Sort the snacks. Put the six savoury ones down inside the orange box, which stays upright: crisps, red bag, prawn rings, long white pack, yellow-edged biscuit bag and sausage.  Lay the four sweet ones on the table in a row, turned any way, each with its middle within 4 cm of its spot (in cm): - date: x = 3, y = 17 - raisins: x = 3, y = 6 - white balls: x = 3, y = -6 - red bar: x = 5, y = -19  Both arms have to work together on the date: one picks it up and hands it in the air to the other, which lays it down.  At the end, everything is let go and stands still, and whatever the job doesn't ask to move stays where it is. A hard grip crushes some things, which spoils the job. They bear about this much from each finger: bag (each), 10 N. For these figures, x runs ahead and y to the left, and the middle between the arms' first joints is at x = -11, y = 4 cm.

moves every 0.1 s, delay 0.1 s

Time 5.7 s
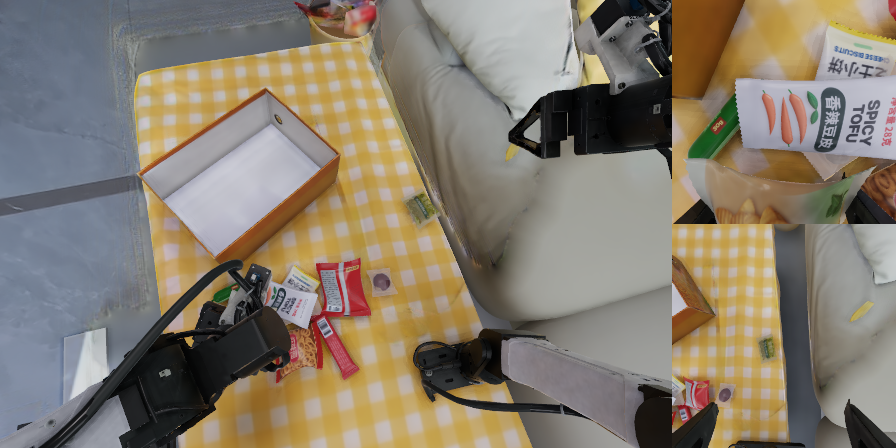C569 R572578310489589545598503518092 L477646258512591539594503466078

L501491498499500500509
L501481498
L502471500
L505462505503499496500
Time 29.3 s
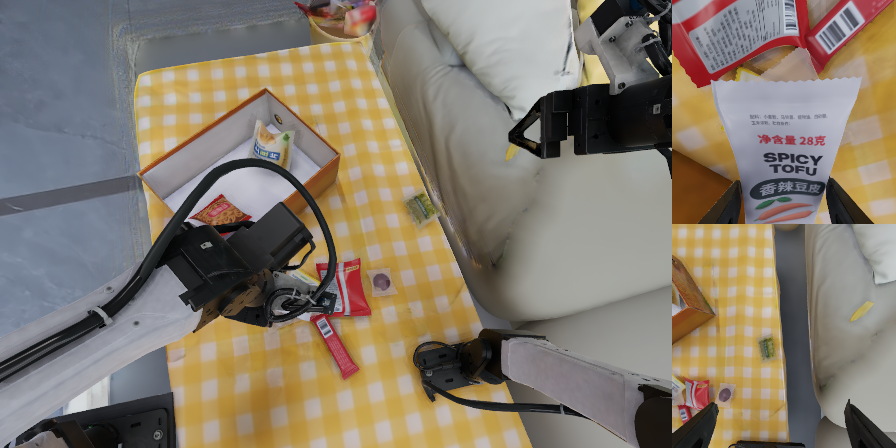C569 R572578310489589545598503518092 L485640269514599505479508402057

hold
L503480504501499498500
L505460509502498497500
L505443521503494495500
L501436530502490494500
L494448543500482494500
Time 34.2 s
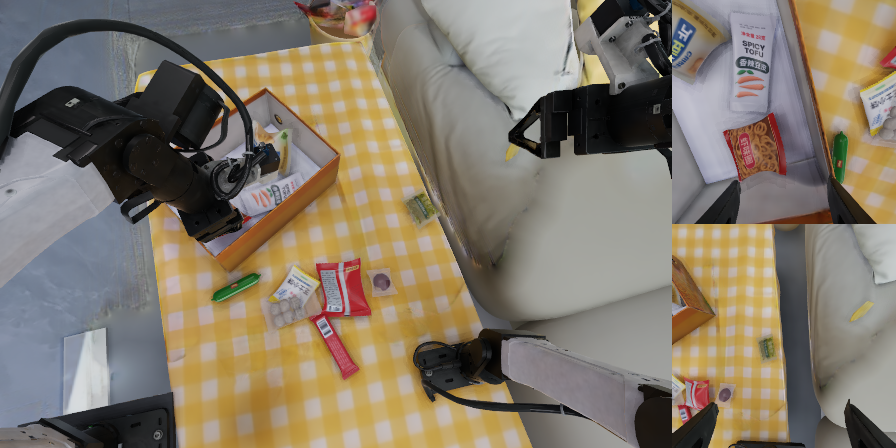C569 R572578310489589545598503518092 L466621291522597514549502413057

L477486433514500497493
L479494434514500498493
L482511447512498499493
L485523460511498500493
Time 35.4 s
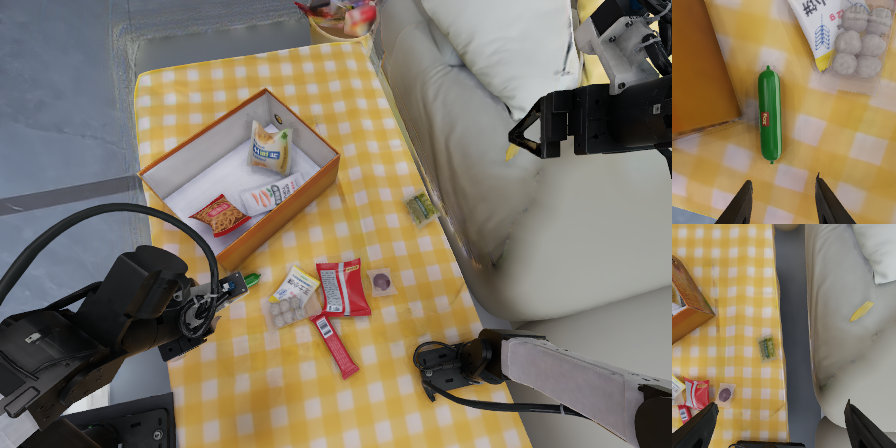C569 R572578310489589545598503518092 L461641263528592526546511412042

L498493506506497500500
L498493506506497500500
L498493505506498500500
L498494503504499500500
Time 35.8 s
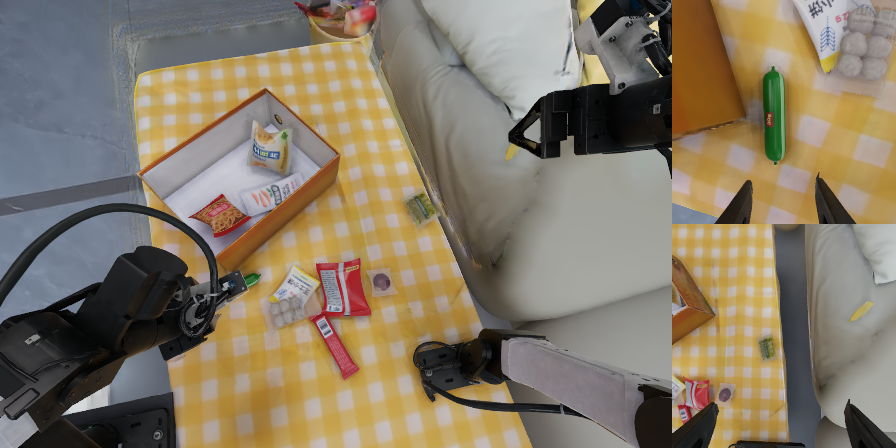C569 R572578310489589545598503518092 L460641264528592529547514413042

L499496502
hold
hold
hold
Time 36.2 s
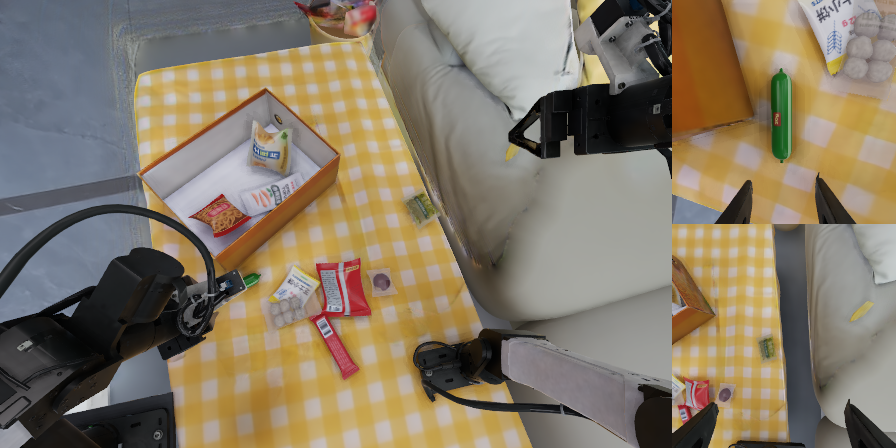C569 R572578310489589545598503518092 L460640265527591531548516414042

hold
L502510503
L503521506499499501500
L504531507497499502500
L504535505496500503500
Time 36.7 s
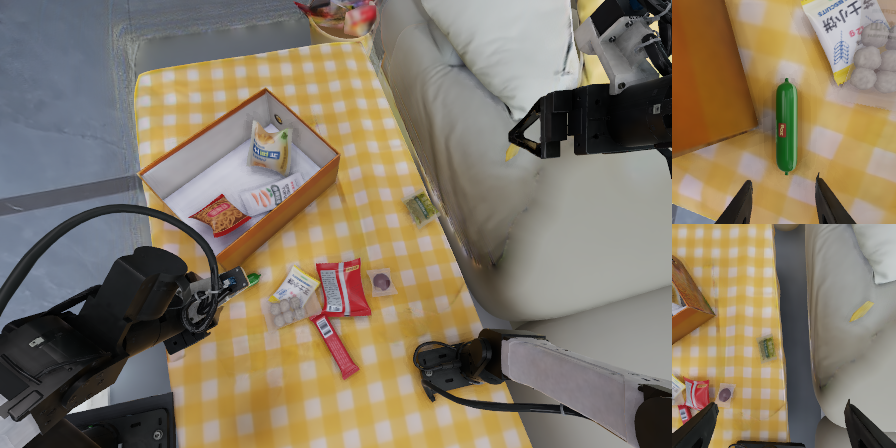C569 R572578310489589545598503518092 L462644267528590533548517414042

L505529506497500501500
L505523506498500501500
L502516502
L500510499
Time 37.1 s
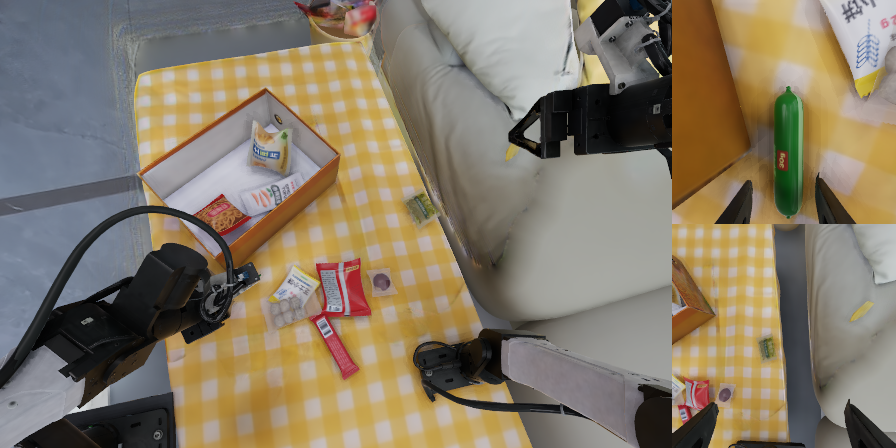C569 R572578310489589545598503518092 L464651270528590533548517414042

L499507498498500501495
L500506498499500501495
L499506498499500501493
L499506498498500501493
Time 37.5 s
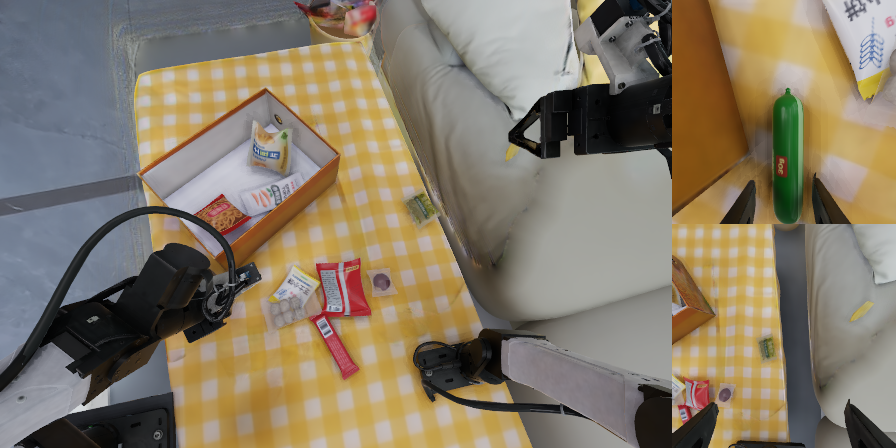C569 R572578310489589545598503518092 L464651270528590533548517414035

L499504499498500501493
L499502500499500500493
L500501500500500500493
L500501500500500500493
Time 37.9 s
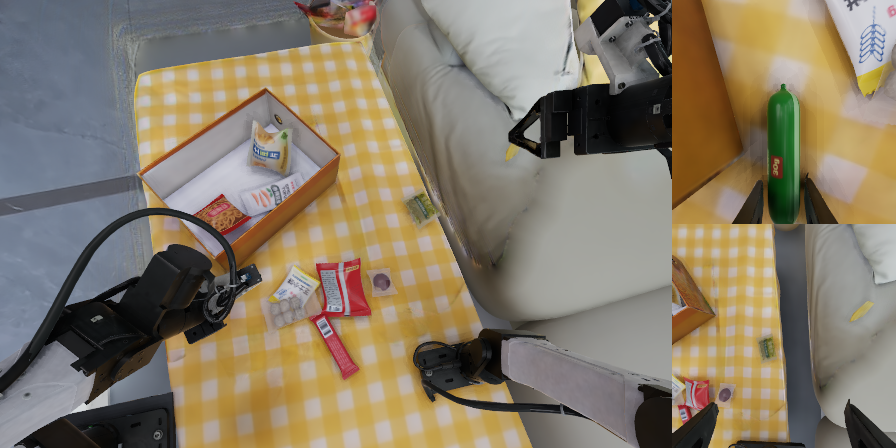C569 R572578310489589545598503518092 L464652270527591532548516414024

L499501500500500500493
L499500500500500500493
L499500500500500500493
L499500500500499500493
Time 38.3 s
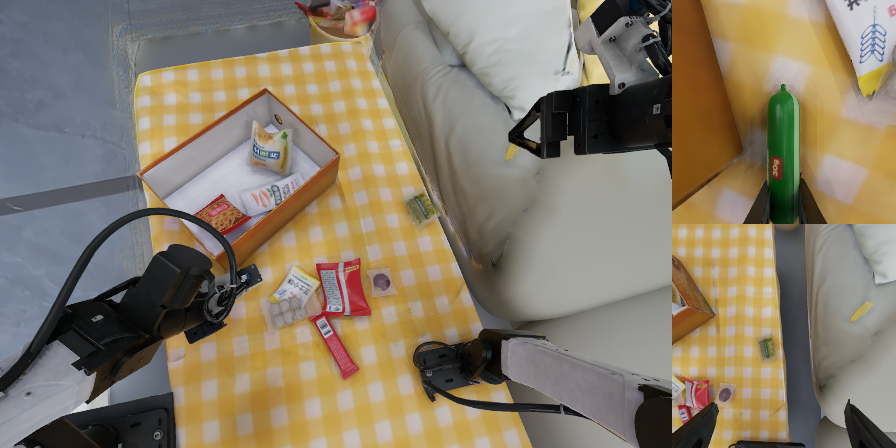C569 R572578310489589545598503518092 L464652270527591532548516414016

L499500500500499500494
L499500500500500500495
L499500500500500500495
L500490500500500500506
L500480500
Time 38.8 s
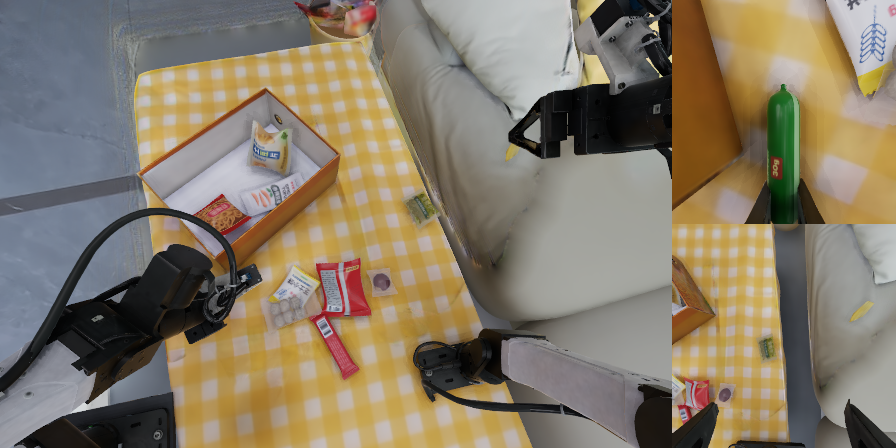C569 R572578310489589545598503518092 L464652269527591532548516414015

L501470501
L504462506503500498500
L508465512505500496500
L508474513506500496500
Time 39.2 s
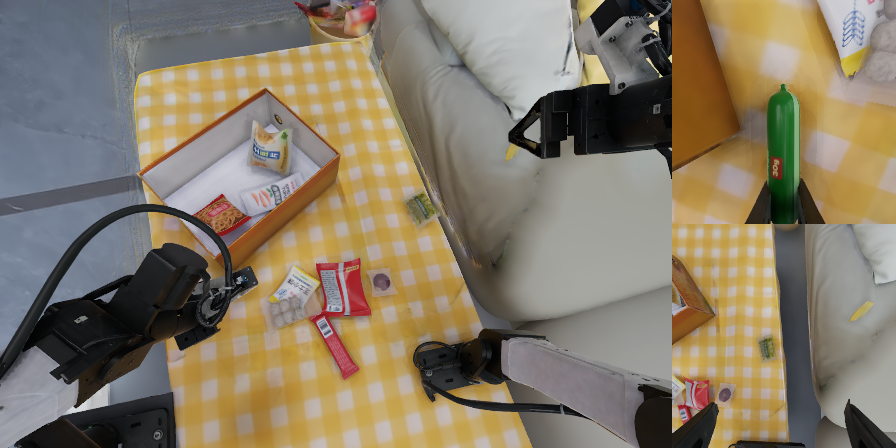C569 R572578310489589545598503518092 L462646267525592529548514413015

L506484509504500497500
L505486507503500498500
L505487507503500498500
L504486507503500498500
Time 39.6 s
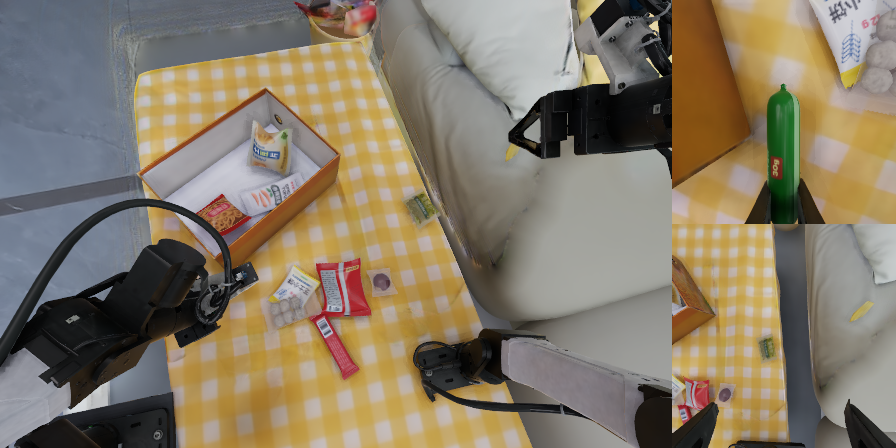C569 R572578310489589545598503518092 L463645268526592529548514413015

L504488506503500498500
L503492504
L501496502
hold
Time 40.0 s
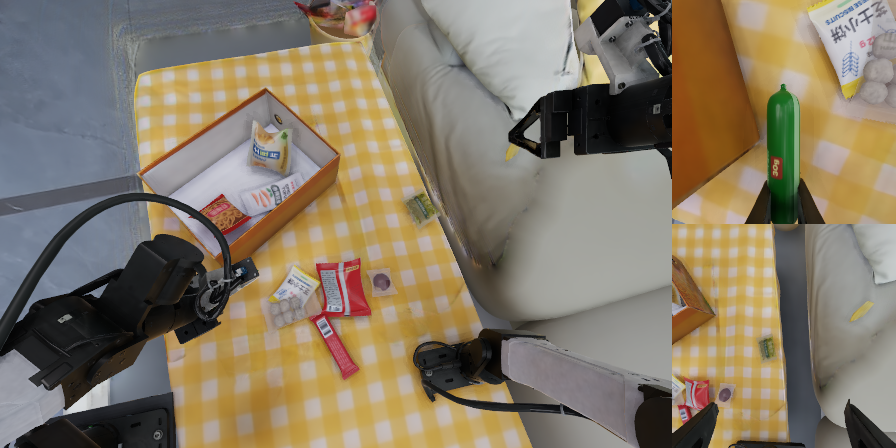C569 R572578310489589545598503518092 L464642270527591532548516414015

hold
hold
R489500490498502503494 L501482502502500499500
R478500480496504506494 L502465505503500498500
R462500463494504509489 L501442510505497498500
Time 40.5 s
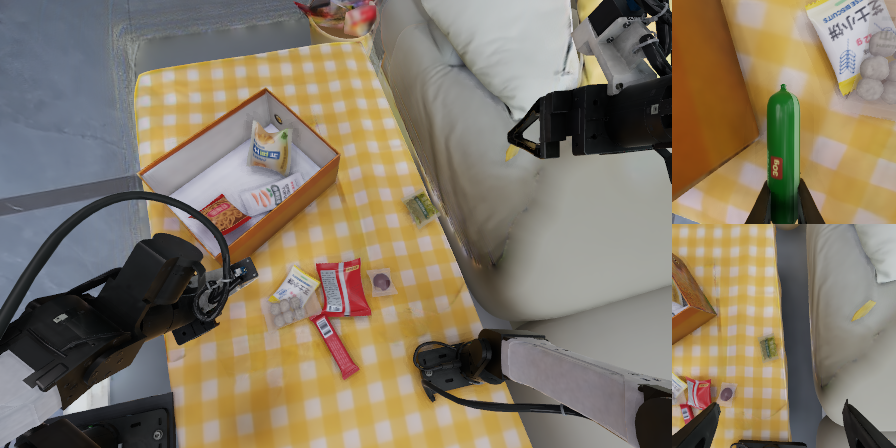C569 R569578308487589543598506519086 L463638269527591531548515414015

R455499452492506510491 L498430512505495498500
R453501447491506510488 L494434522505488501500
R456505450490508509492 L492442532505483502500
R461516453488508506489 L490460547504475505500
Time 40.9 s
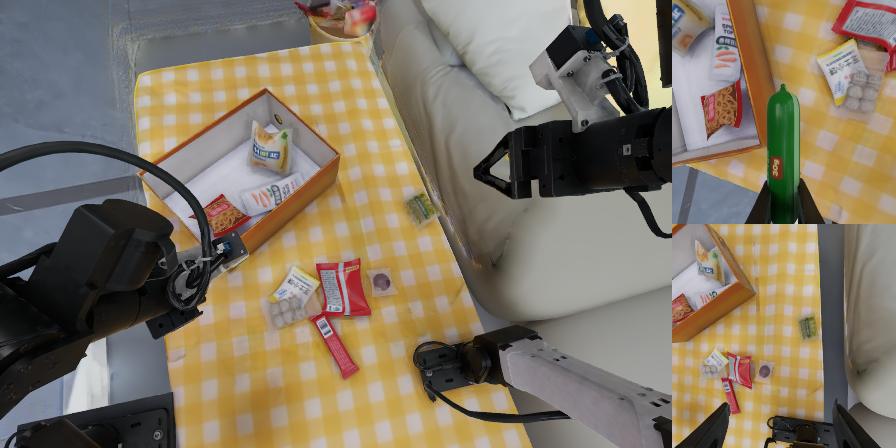C569 R551577291476591534596518522070 L463613274525589538554520418015

R464525456487509504492 L489476558503469507500
R472539463487508500490 L489493569503465509500
R477548469487508497494 L489502574504462509500
R486560479488506492500 L488516574504462510500
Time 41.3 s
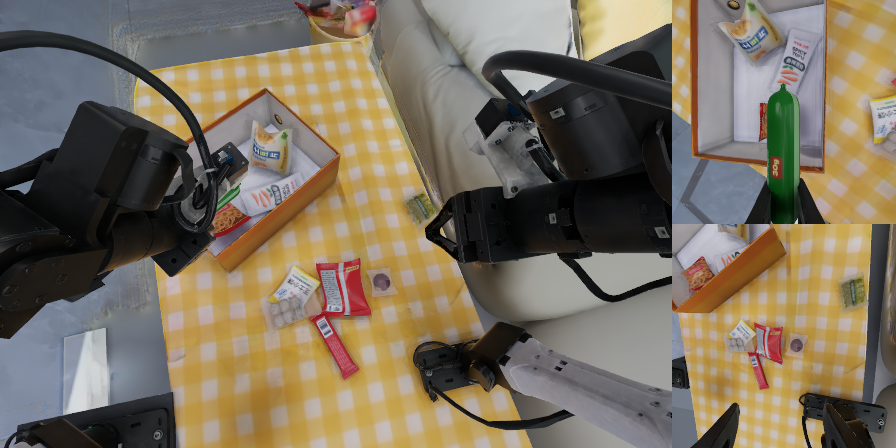C569 R539588277474594520595522520057 L464606295507588547575526439015

R492568485489505490500 L487527571504464510500
R500572492491504488500 L485545560502469510500
R504573496491503487500 L484557550501474509500
R506572499491502486500 L485569536500482507500
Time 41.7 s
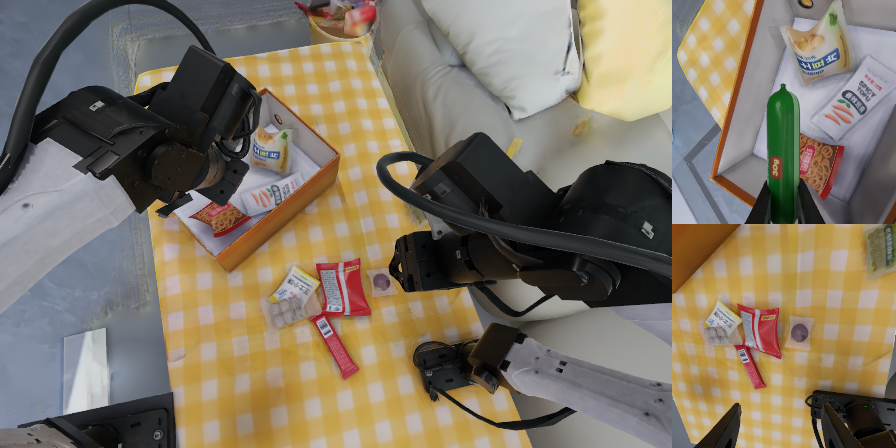C569 R535612273484598508598515515057 L462617316485587547587534465015

R506573499491501485500 L486575526500488506500
R504561501494500489500 L486576513499493505500
R502548502498500493500 L484580502496496505500
R502527502500500496500 L486568498496497505500
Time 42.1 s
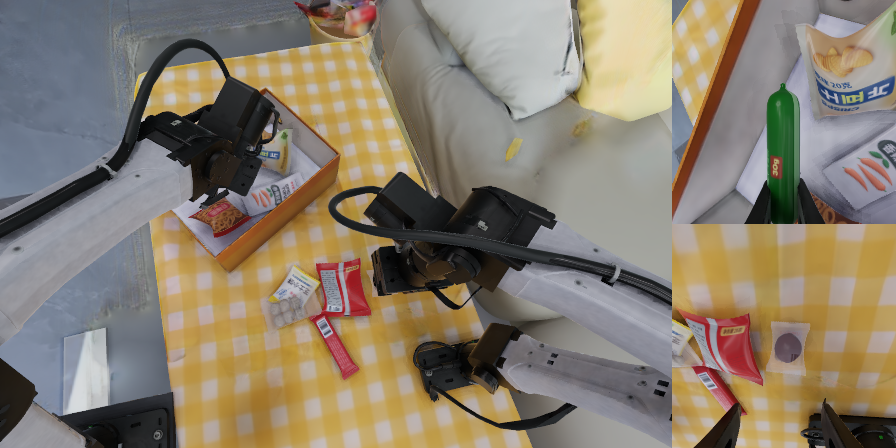C569 R535633274494600500599506514057 L462637325481585550590536474015

R504513500500500496500 L488554497496497504500
R504506500501500497500 L490536497497498504500
R503504501 L490525495497498504500
R504504500 L489521494497498504500
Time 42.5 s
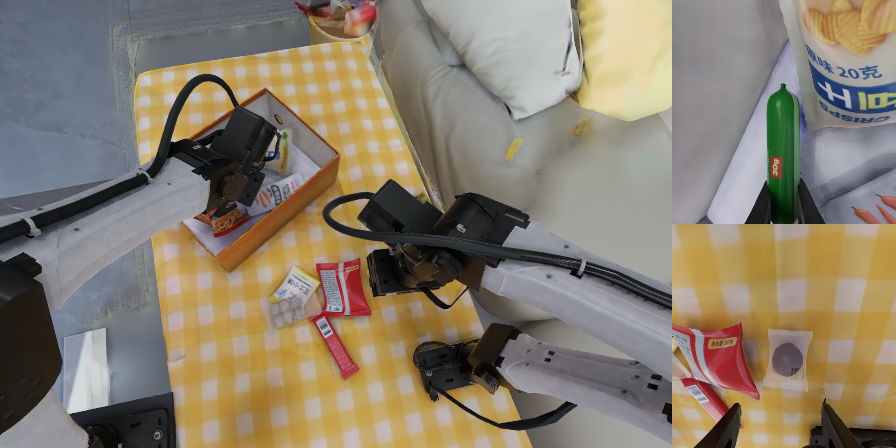C569 R535635274494600500599505514057 L461645326480585549590536474015

R504504500 L489521494497498504500
R503503500 L489520494496498504515
R502502501 L489520494496498504515
L491517494497498503509
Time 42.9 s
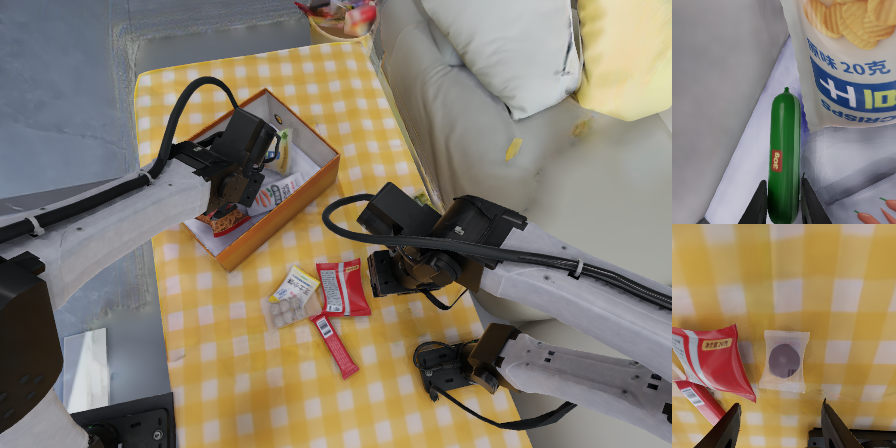C569 R535636274496600501599504514057 L460647325479585549589537475029

L494512496498499502500
L498505498
hold
hold
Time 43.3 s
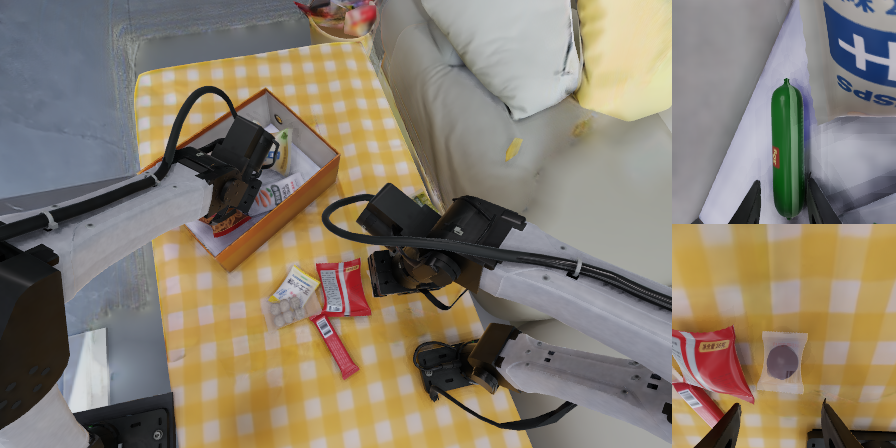C569 R536636274497600501599503514057 L459650324477585547589538475030

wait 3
R501512499499500499500
R502525499
R503532499
R503532499
R500526501
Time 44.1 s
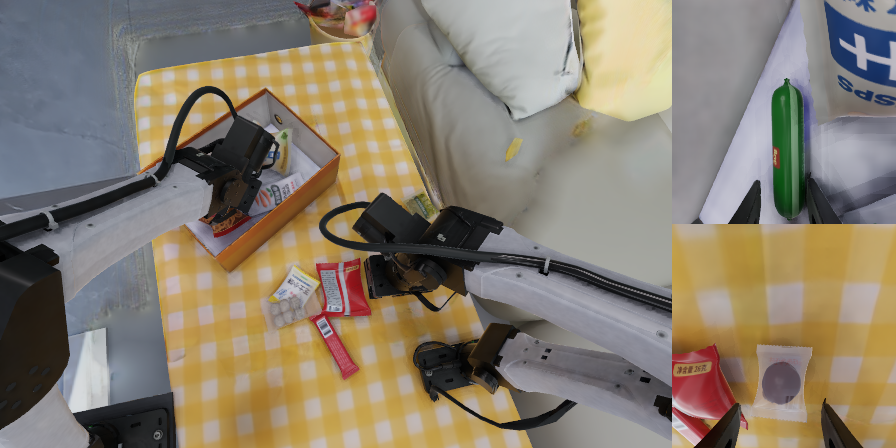C569 R535646274497600501599503514057 L459650324477585547589538475030

R499521502500500500500
R499511502
R501504500
R501500500500500500495
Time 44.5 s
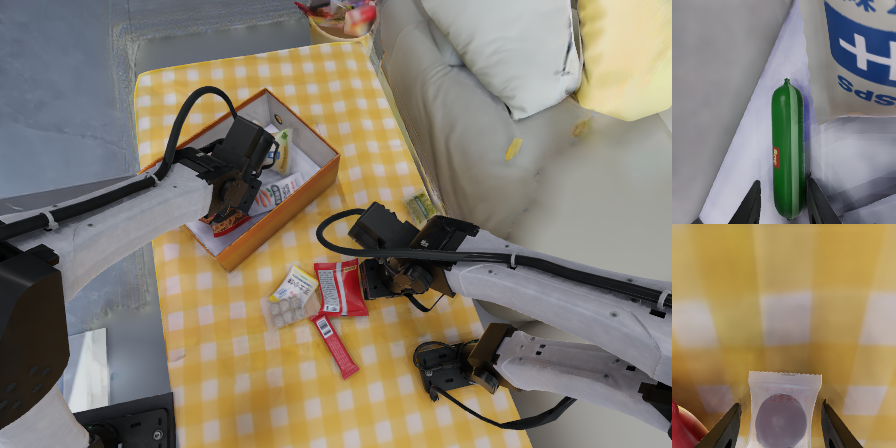C569 R535651275497600501599503514057 L459650324477585547589538475030

R500500501500500500495
R500500501500500500494
R500499501500500500494
R500499501500500500494
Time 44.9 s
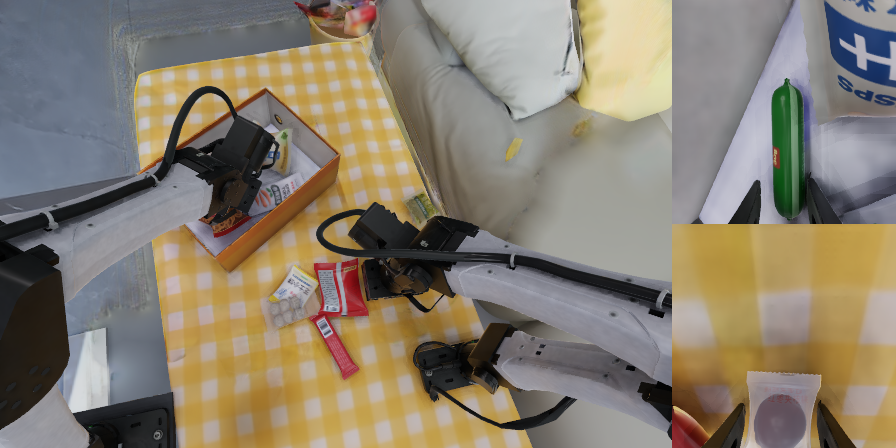C569 R535651275497600501599503514048 L459650324477585547589538475030

R500499501500500501494
R499499501500500501494
R499499500500500500494
R499499500500500500494
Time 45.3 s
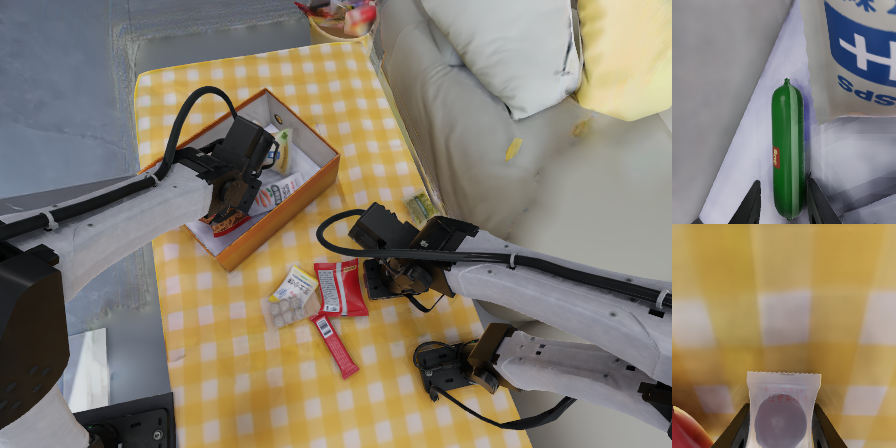C569 R535651275497600501599503514042 L459650324477585547589538475030

R499499501500500501494
R499499501500500501495
R499499500500500500507
R499489500
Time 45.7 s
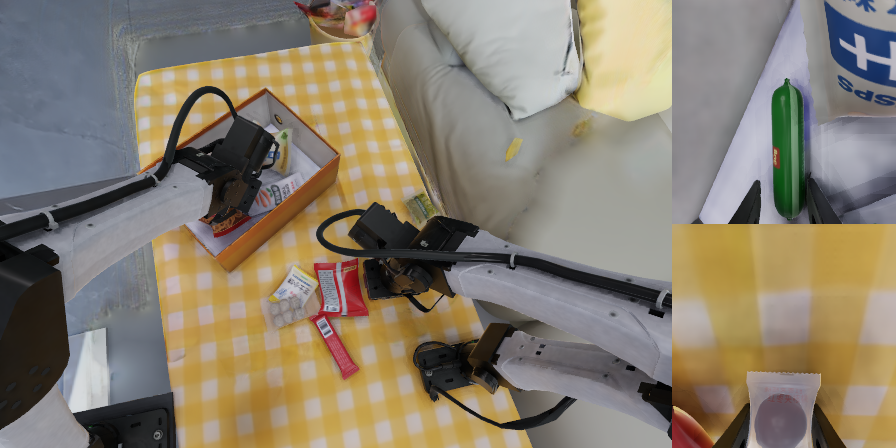C569 R535651275497600501599503514041 L459650324477585547589538475030

R499479500
R497470503
R492464507503500504500
R491473507503500505500
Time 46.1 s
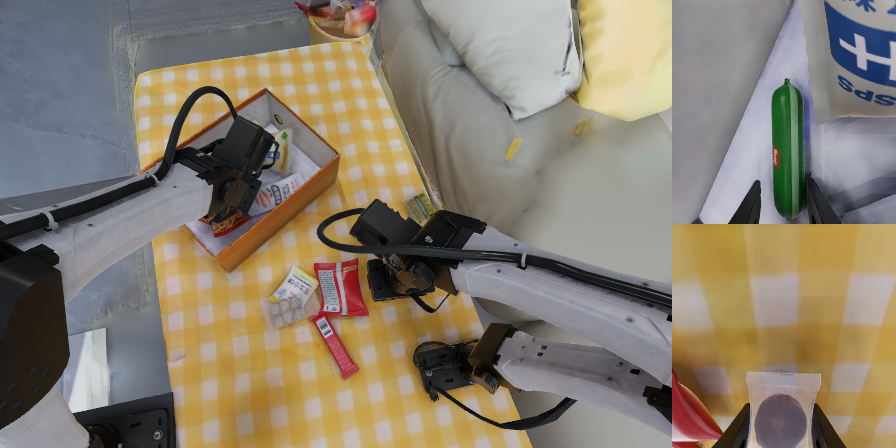C569 R536645274500600498599500514041 L459650324477585547589538475030

R493484506503500504500
R495491504502500503500
R496493503
R496493503
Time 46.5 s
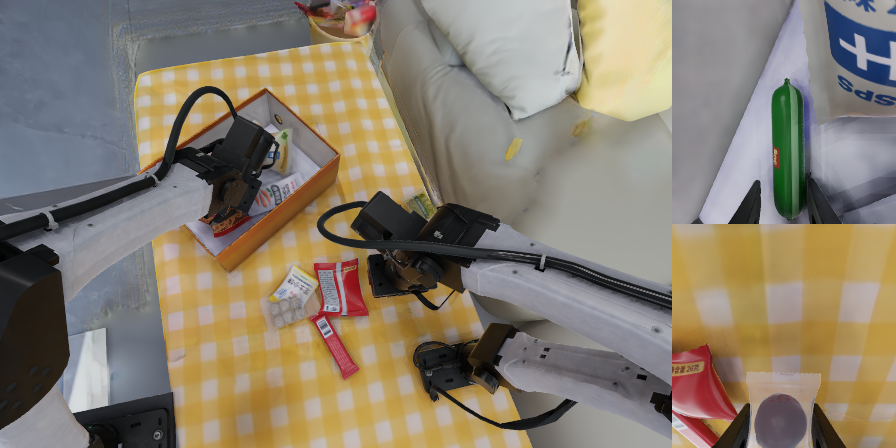C569 R535643274498600500599502514041 L459650324477585547589538475030

R496493503
R497493503
R498495502
R499498501
hold
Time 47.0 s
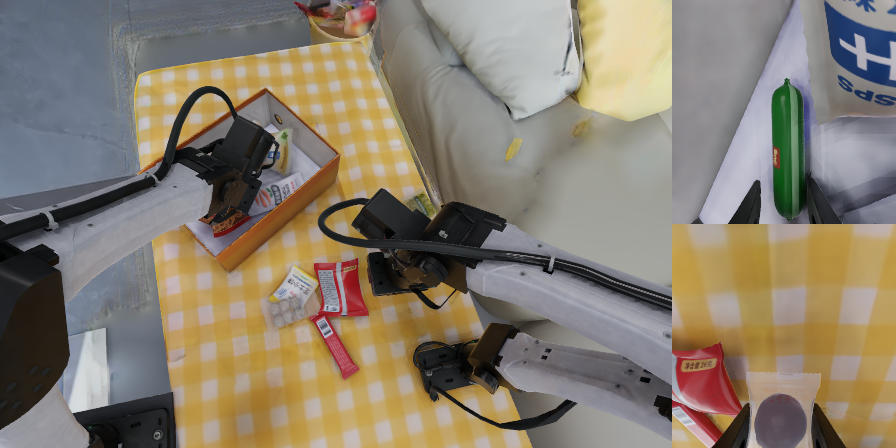C569 R535641275496600501599503515041 L459650324477585547589538475030

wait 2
R497482503501500501500 L501485503501500500505
R493465505503500503500 L503469506502500499505
R490442506504500506500 L504445507503500498500
R491430503503500507500 L507422511506501496500
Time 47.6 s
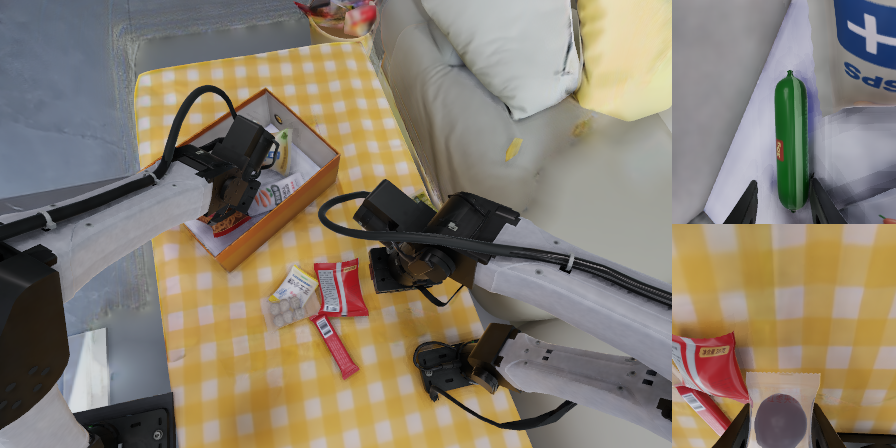C569 R534631276496600502599504514041 L457648322474587542588540473034

R486427496500500513500 L509403512508502494500
R479430492497500519500 L509392508509503493500
R470444486492501528500 L512397494510508489500
R462456483490501534500 L514408480509513485500
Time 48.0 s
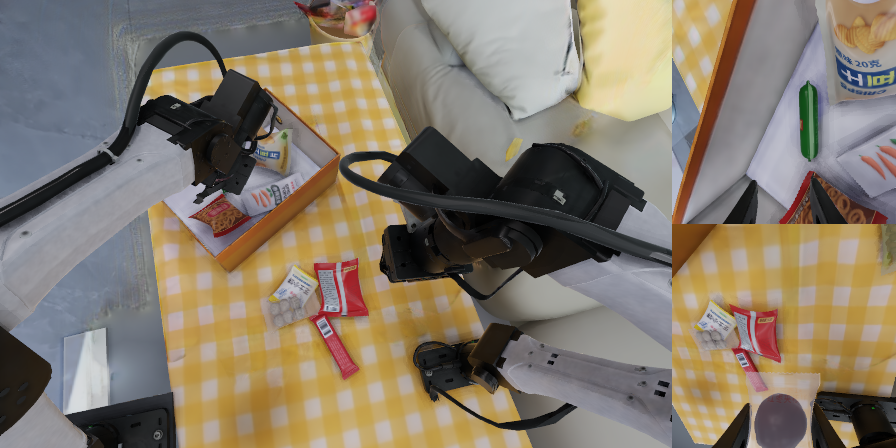C569 R530606275479598503597521513041 L459625323477587544589537473034

R459473480487502538500 L518425463510520480507
R456480480486502540500 L522439453512525476507
R460493478484502538500 L525458446513529474510
R462503477481502536500 L527470445513531473507
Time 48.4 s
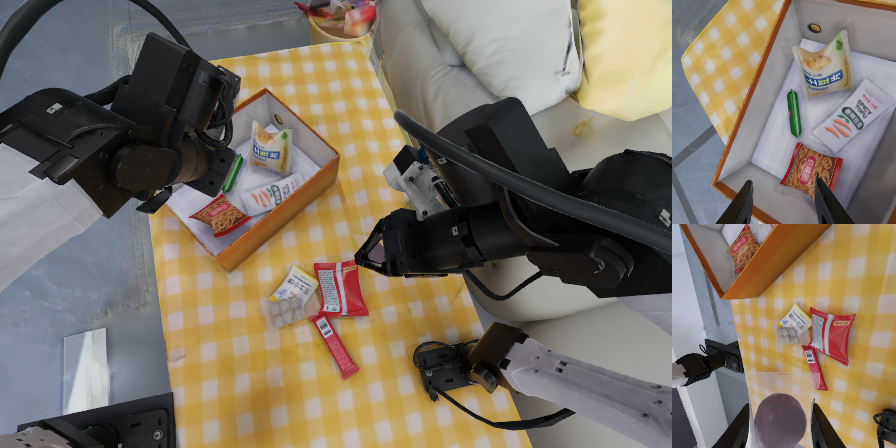C569 R516596273438578501578562512041 L463607311506582557590521461045

R466508480481502533500 L529479444513532472510
R470510481481502530500 L529483443513532471508
R474512483482501525500 L528484442513533470511
R476514483483500522500 L528485440514534469508
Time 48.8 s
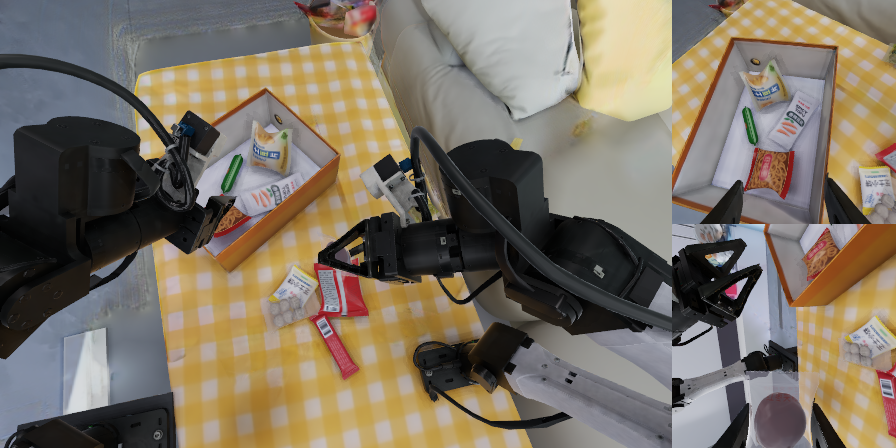C569 R505595273411546501546588507041 L469604295545564562580503440059

R477516483484499519500 L527485438514534469511
R478517484485499517500 L527487436513534469508
R480517485486499515500 L526486436513533470515
R480518488486499513500 L524487437512531472512
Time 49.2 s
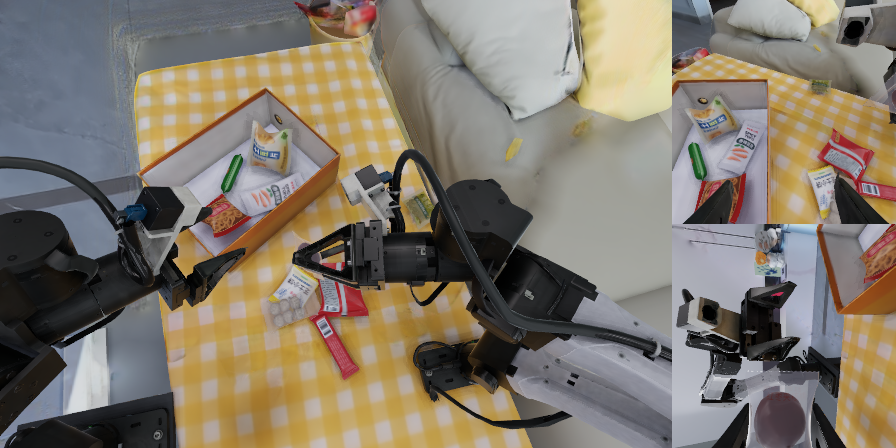C569 R496593271402517499517598505041 L475602279578532554558494419076

R481517490489499512500 L520483445513527476506
R482513492493499512500 L516480454515522480500
R489516494493500505500 L511485469509515488500
R495521497492500498500 L507493480502510495500
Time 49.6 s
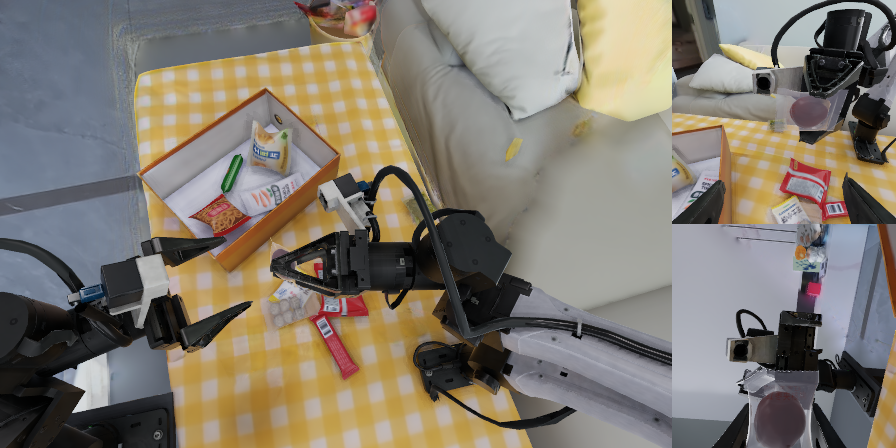C569 R490591268400498495498600504041 L479598267591503540540499408081

R499519497493501496500 L506493487500507498500
R500515497495500497500 L505491490502505498500
R500515497496500497500 L504491491503504499500
R500515496497500497500 L504491492503504499500
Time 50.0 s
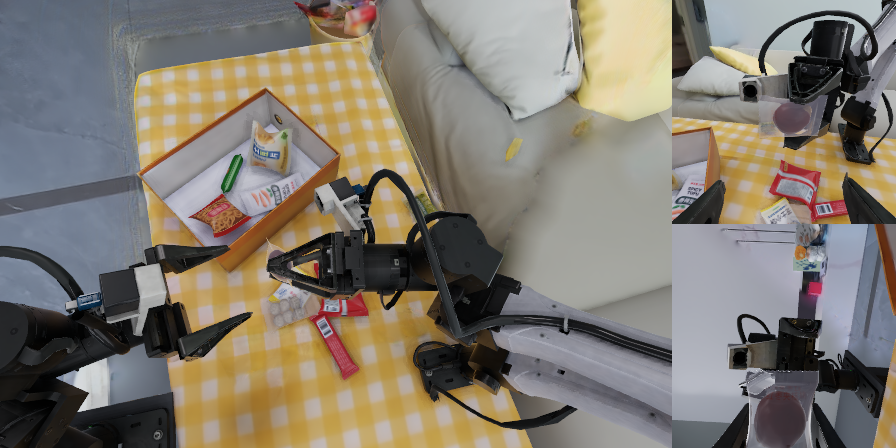C569 R490593269400499496499600501041 L480598266593503537538496407081

R499513497497500498500 L503492494503503499500
R499508498 L502494496
R500504499 L501495498
L500496500
